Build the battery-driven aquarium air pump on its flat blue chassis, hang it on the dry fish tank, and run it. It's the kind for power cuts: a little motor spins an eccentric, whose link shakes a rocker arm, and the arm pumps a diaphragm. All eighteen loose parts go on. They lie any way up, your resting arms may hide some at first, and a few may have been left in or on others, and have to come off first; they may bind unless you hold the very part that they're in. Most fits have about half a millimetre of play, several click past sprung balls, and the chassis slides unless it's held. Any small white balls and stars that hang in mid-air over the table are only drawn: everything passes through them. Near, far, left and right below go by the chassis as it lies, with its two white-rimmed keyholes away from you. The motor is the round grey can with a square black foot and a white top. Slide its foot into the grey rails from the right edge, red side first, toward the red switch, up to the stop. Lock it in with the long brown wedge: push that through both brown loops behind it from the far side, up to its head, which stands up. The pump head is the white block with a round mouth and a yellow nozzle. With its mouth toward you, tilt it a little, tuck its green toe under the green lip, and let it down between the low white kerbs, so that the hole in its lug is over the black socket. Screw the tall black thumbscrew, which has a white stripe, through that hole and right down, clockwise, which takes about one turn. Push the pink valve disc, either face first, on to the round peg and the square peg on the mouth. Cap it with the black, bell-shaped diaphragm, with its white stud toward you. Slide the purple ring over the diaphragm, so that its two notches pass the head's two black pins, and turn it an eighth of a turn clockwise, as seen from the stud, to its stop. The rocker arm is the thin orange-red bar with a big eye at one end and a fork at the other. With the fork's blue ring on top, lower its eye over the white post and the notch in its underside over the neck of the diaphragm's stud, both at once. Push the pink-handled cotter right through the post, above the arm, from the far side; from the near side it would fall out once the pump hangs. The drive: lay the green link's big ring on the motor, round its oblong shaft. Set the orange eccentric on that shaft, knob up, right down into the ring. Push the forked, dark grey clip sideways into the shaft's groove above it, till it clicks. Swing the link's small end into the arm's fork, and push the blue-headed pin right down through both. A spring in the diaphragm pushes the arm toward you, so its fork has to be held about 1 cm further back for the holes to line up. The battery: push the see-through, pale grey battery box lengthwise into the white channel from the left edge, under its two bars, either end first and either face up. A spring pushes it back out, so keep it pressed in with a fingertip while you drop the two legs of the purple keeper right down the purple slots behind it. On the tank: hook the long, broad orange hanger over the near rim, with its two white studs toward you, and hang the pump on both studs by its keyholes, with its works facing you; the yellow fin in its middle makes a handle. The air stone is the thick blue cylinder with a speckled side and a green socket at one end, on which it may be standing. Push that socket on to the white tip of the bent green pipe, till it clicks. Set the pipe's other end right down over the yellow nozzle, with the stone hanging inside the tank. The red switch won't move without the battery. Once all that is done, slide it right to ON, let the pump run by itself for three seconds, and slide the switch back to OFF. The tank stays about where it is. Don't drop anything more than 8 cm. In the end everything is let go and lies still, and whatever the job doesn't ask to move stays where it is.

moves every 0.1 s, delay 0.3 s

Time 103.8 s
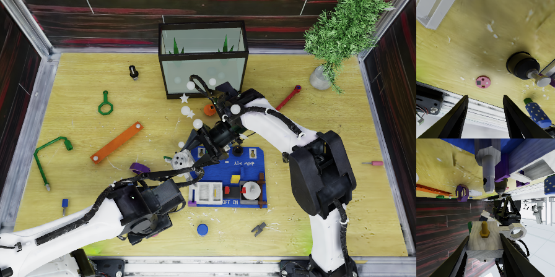C566 R490679316422542454551499414048 L468700277501600500589500545055

R498497498
hold
hold
hold
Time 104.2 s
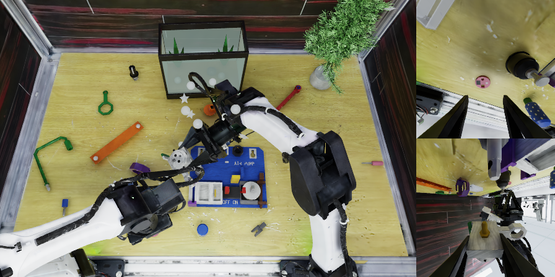C566 R489676316420538454550500414048 L469700277501600500589499545055

hold
L498509498
L497516497
L496517496
L494519495500500502500
